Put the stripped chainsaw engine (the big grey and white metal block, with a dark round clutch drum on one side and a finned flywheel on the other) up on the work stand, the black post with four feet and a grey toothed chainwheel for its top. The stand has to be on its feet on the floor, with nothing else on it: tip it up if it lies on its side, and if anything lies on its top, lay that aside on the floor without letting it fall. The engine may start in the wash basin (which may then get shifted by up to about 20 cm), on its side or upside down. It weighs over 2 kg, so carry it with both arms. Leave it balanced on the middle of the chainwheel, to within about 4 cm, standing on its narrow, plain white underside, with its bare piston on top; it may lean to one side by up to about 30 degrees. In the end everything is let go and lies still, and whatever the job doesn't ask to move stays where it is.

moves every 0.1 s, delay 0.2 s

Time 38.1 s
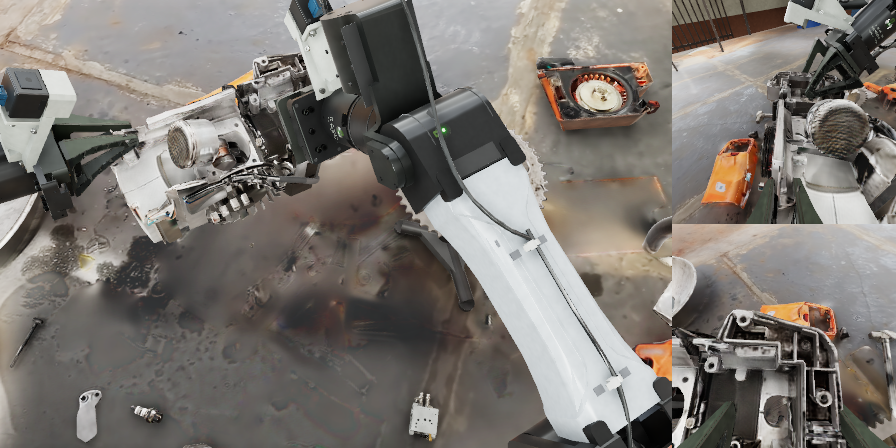C561 R495621356457563565585503553067 L452614340582523552550514415014

R497499500 L501502499
R497499500 L500502500
R497499500 L500502500
R497499500 L500502500
R498499500 L500502500
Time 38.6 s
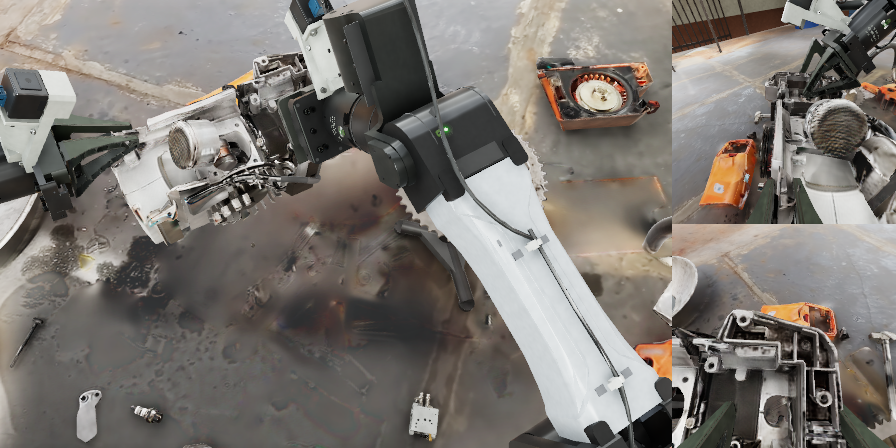C561 R495621356457562565584503554067 L452614339583523551549513414014

R498499500 L500502500
R498499500 L500502500
R498499500 L500502500
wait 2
R509497501500502500490 L508499503499501499490
R518494501499503500490 L516497505499503499490
R530490500499505500490 L527493510498504499490
R541487500499507500490 L537490511497506499490
R533487498499505500490 L530491507498504499490
R534489497499505499490 L531492506498504499490
R537491498498505500490 L534494508497504498490
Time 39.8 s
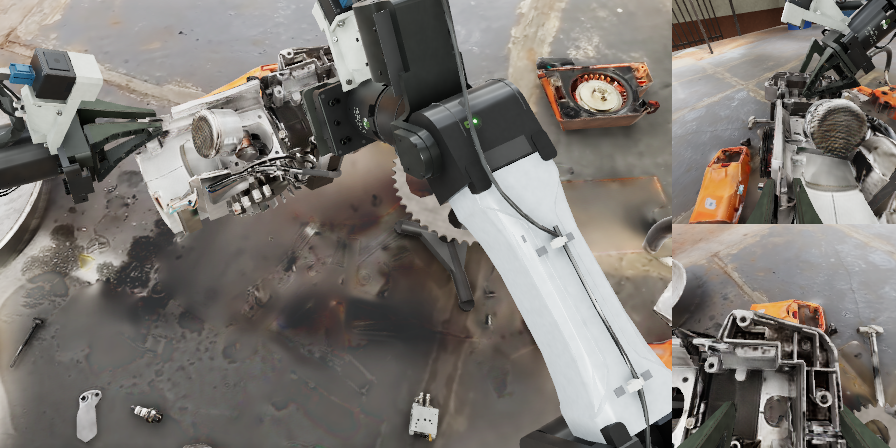C561 R504619357460563566587503549067 L460612343586523546545512411014

R539492500498506500490 L536495511497503499490
R543492499498506500490 L540496511497503499490
R543491499498506500490 L541495510497503499490
R542491499499506500490 L540495511498503499490
R543493500499506500490 L541497511498502499490
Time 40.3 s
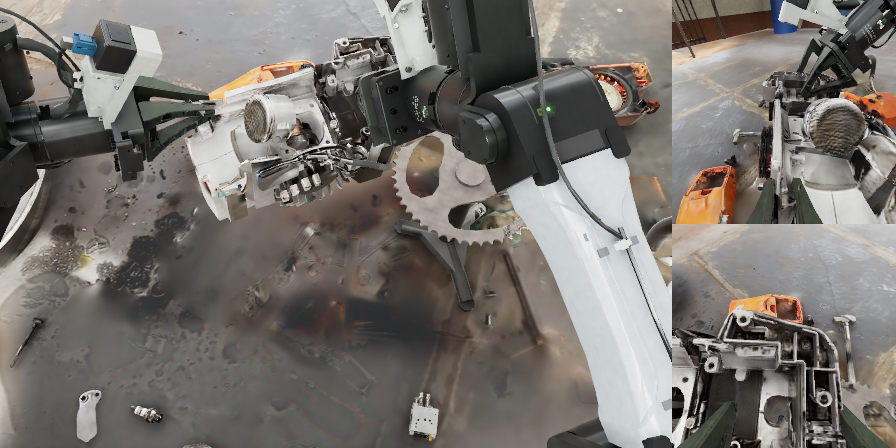C561 R518616357466565568590502543067 L473610346590522538537509408014

R544493500499505500490 L542497511498502499490
R541495500498505500490 L540499509
R542497500498505500490 L541501509497501499490
R542497501499504501490 L542501510498500499490
R536496502500504501490 L536500509
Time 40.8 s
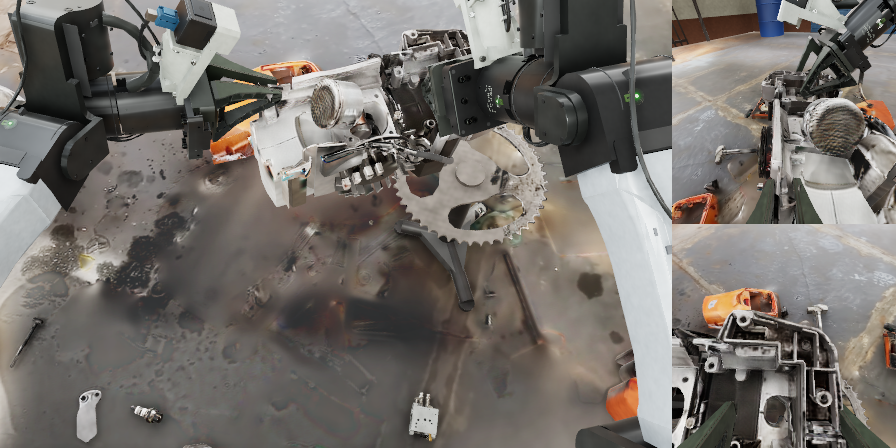C561 R536614358472568568593501537067 L490610351593521530530506405014

R537498500500503501490 L537502508499499499490
R539499500499503501490 L539503508499499499490
R530498499 L530502506
R528500499499502502490 L529504505498498499490
R527500500500502502490 L528504506
